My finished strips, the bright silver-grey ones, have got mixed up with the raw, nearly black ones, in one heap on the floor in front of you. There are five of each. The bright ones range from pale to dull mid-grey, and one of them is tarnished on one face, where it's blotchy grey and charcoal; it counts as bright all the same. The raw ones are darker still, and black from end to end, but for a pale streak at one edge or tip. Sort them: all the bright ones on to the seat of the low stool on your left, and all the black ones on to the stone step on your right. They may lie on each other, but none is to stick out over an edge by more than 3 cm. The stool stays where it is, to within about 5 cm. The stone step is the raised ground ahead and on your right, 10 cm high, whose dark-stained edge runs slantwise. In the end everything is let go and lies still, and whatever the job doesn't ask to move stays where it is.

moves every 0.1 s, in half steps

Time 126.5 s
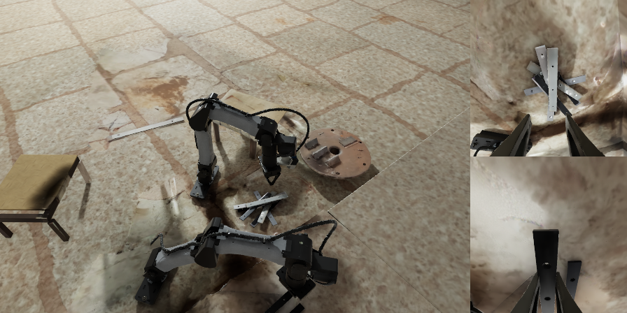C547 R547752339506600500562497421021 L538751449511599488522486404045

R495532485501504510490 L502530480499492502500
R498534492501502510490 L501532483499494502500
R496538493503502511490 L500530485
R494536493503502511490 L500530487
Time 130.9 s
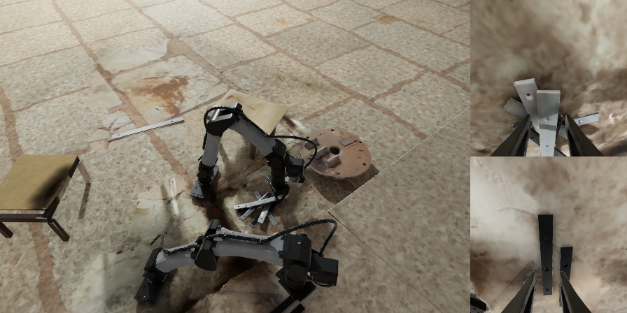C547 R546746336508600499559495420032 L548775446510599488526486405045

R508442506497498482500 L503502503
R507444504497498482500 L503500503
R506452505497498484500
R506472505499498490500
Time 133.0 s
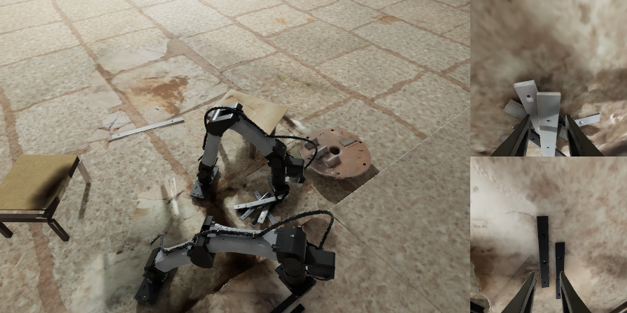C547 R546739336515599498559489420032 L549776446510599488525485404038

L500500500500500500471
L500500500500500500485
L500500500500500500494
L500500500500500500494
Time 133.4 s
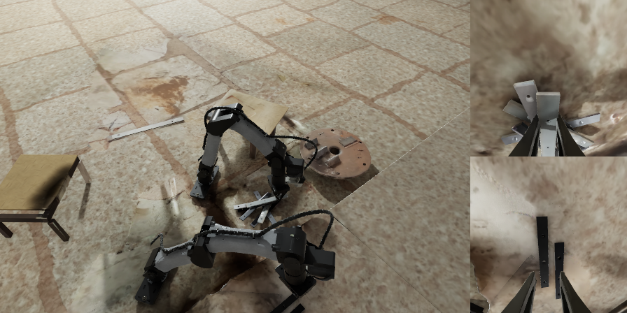C547 R547739336516599498559489420032 L549776446510599488525485404022

L500500500500500500494
L500492500500500500479
L500486500
L500468500502500501490
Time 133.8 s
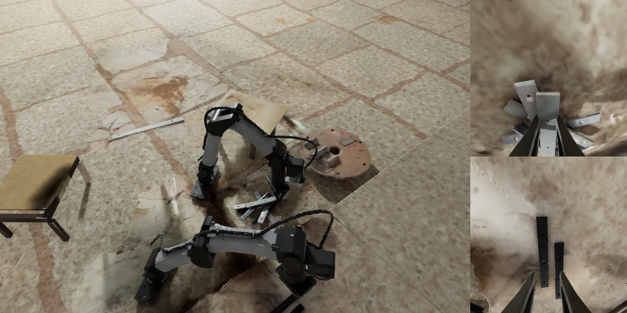C547 R547739336516599498559489420032 L548775446510599488525486404022

L500448500505500503490
L500422506510500505490
L494408514513500509490
L484404532517500514490
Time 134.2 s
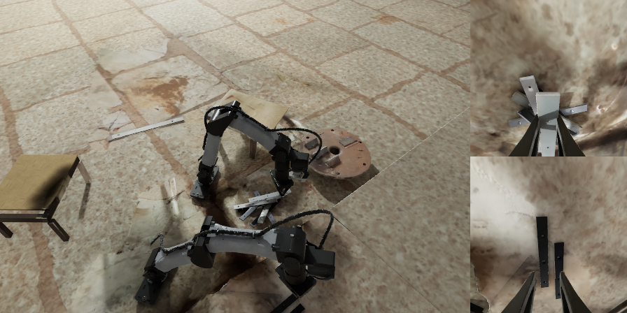C547 R547739336516599498559489420032 L551765446509599489526487404022

L473408550519500515490
L463422565520500517490
L459432573520502517490
L464452555517502514490
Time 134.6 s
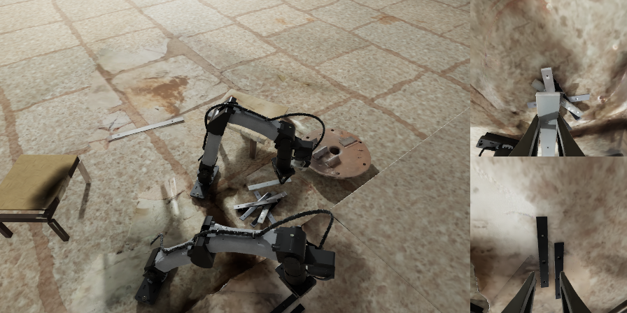C547 R547739336516599498559489420032 L550754453502600496528495404022

L474464531511504507490
L479476515507504504490
L486480508506504500490
L492480507506502498490
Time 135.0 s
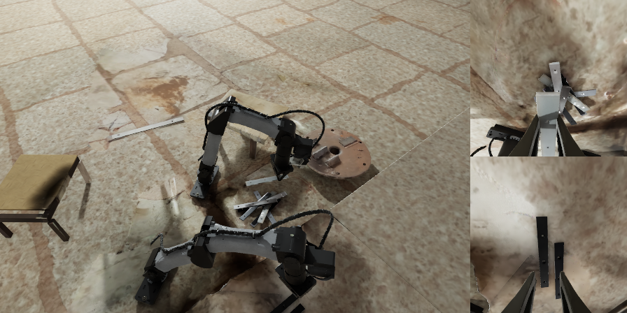C547 R547739336516599498559489420032 L548753456498600498527498404022

L493480506505502496490
L495480506
L497484505
L499488502
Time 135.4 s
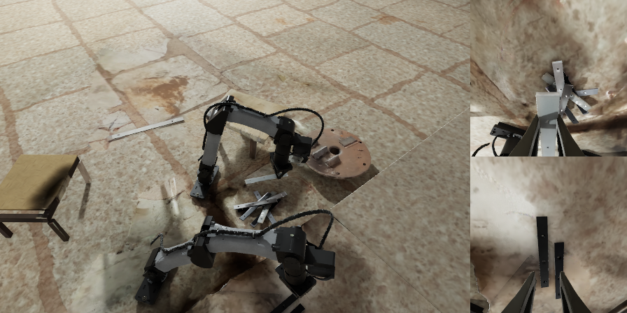C547 R547739336516599498559489420032 L547751457499600500526500404022

L500494500
hold
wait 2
L500476508499506498490
L501450516499510498490
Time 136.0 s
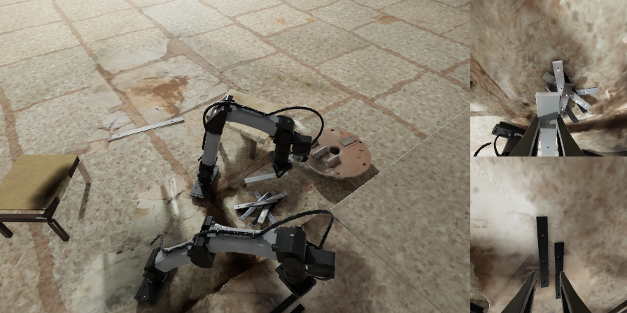C547 R547739336516599498559489420032 L547749457500600500525500403022

L500434535501516496490
L495432554503518495490
L485444569504522499490
L483454576504524501490
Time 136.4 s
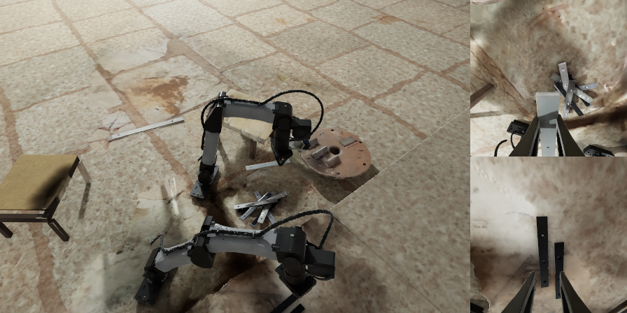C547 R547739336516599498559489420032 L548738465506600500518499402022

L484464578505526503490
L486468579506528500490
L488472579506530500490
L491474580506530498490
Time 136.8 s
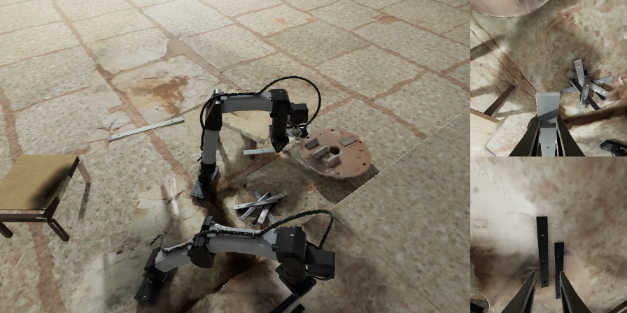C547 R547739336516599498559489420032 L547733476506600502509501400022

L493476581506530498490
L494478583506530498490
L496482583507530496490
L498486582508530498490
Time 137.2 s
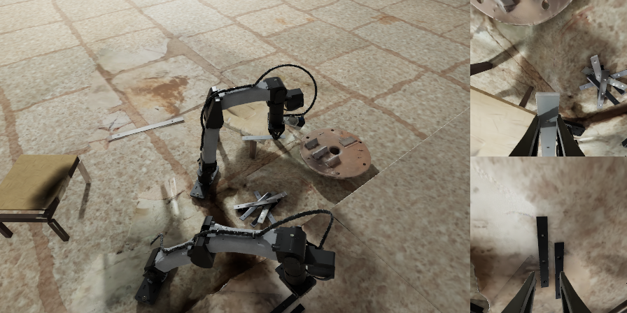C547 R547739336516599498559489420032 L545728492509600504497504400022

L498490582508530498490
L502490583508530498490
L503498585506530500490
L505504586505530503490
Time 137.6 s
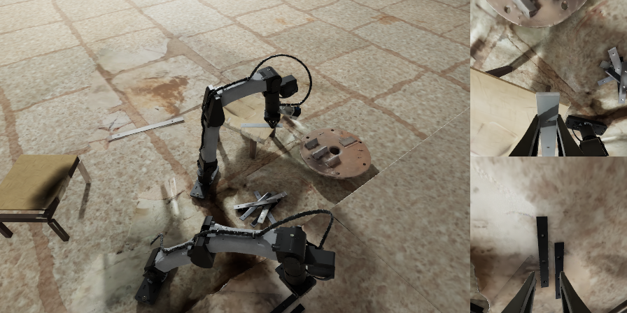C547 R547739336516599498559489420032 L544724506513599508486509401022

L507512588506530505490
L507516588506530505490
L507516588505530503490
L509516587505530503490
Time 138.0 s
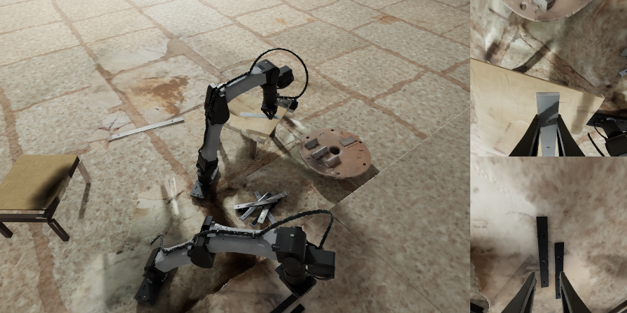C547 R547739336516599498559489420032 L542723520513599510476513404022

L510518589505530503490
L510522589505530503490
L511528591503530503490
L511530591503530503490
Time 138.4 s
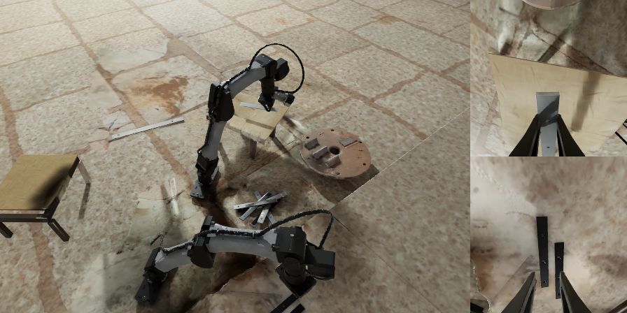C547 R547739336516599498559489420032 L542724535514598513465517408022

L512536588501530504490
L512540580499528504490
L513536557497522503490
L511540545495518504490
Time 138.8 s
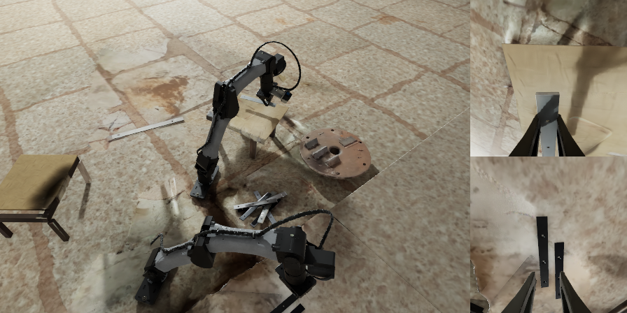C547 R547739336516599498559489420032 L541727547513598515455519413022

L512542534492516502490
L512544534490512503490
L512544532490510501490
L511540524490506501490
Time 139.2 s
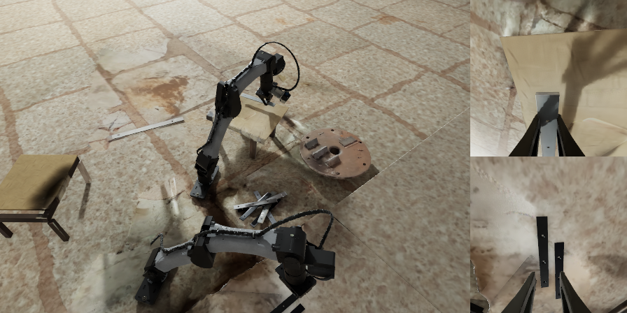C547 R547739336516599498559489420032 L541729552511598514450517415022

L510538514489506499490
L513538509491504498490
L513540509489502499490
L514546511489502499490
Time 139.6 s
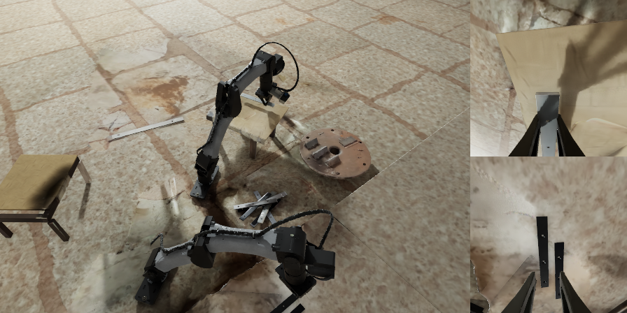C547 R547739336516599498559489420032 L541731553510599513448516416022

L514552511488500502490
L514550511490500501490
L515546508489500499490
L514540506489500499490
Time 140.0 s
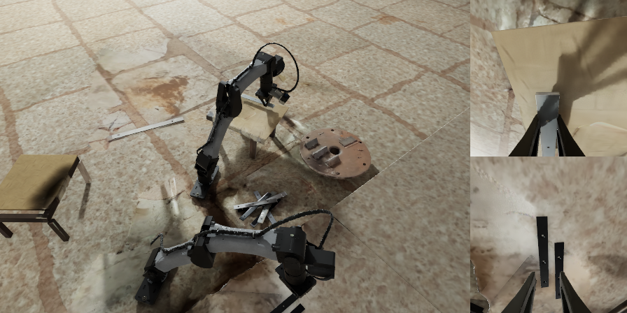C547 R547739336516599498559489420032 L541732554510599512448515416022

L512538507491500498490
L512538505489500499490
L512536505491500498490
L511532503491500498490
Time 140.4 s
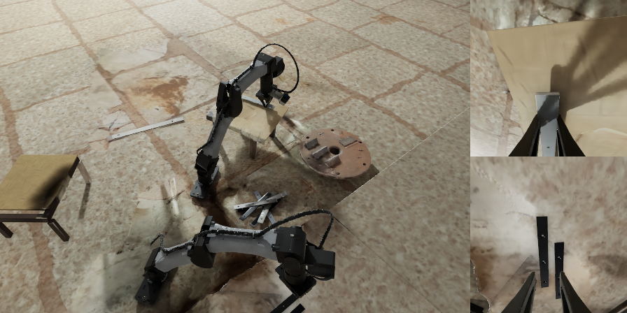C547 R547739336516599498559489420032 L541735555510599510448513416022

L509522502
L506508500
L504508499
L504510499
L504510499
L504510499
L504510499
L504510499
L504510499
L504510499
L504510499
L504510499496500499514
L504510499496500499512
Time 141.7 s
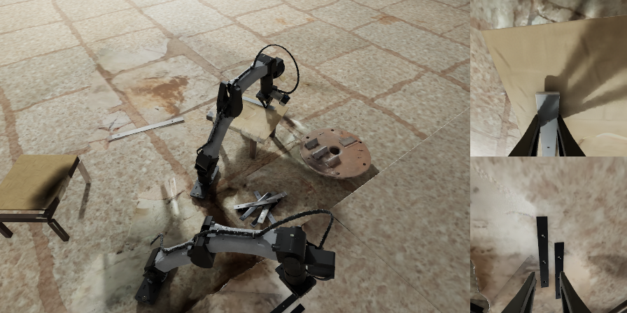C547 R547739336516599498559489420032 L542736555510599510448514416028

L503508497496500499511
L500510492494502502500
L500510492495502504500
L500510492
L500498492
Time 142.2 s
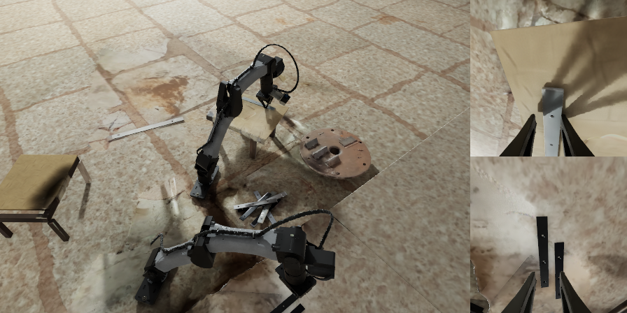C547 R547739336516599498559489420032 L542736556511599510448514416033

L500486494496500501500
L498462494503500497500
L498438494511500488500
L491430469512496486510
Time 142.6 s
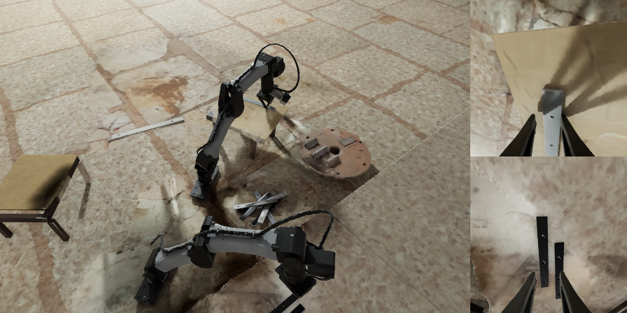C547 R547739336516599498559489420032 L543735555511599507448512415035

L482424447513492488510
L474424426513486488505
L480424418514484485500
L480440418512480486500
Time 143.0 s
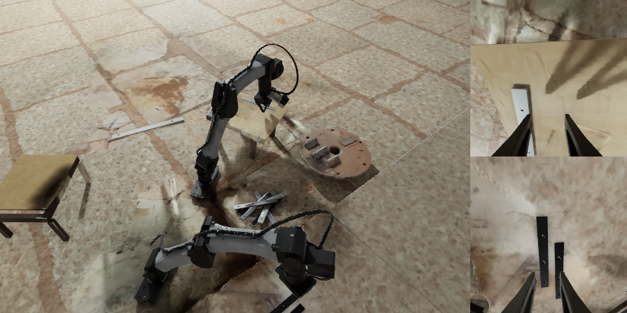C547 R547739336516599498559489420032 L538731542511599505450510414042

L479452423509478487500
L480462427509476487500
L479462425509476487500
L479464423509476487500
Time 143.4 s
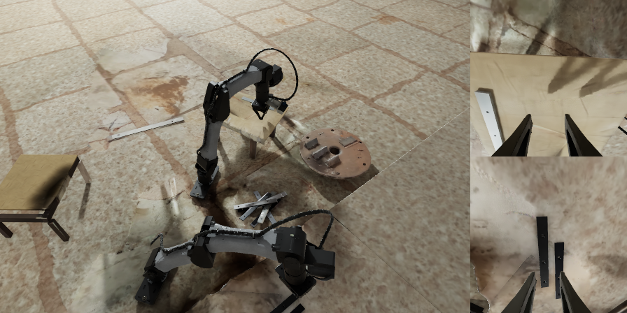C547 R547739336516599498559489420032 L534731528509600503457506410042

L479464423509476487500
L478468425507474488500
L477472423507474488500
L477476423505474488500
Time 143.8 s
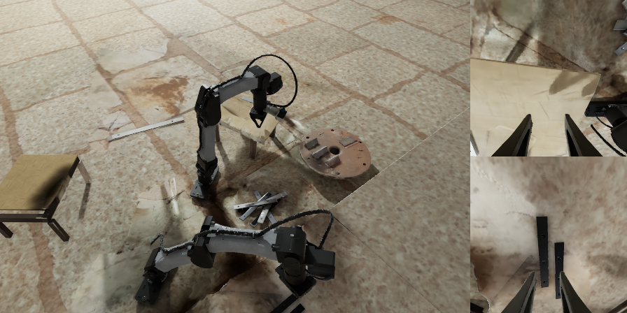C547 R547739336516599498559489420032 L531731514509600501464504407042

L477478423505474488500
L475480424505474488500
L475484424505474488500
L475486424505472488500
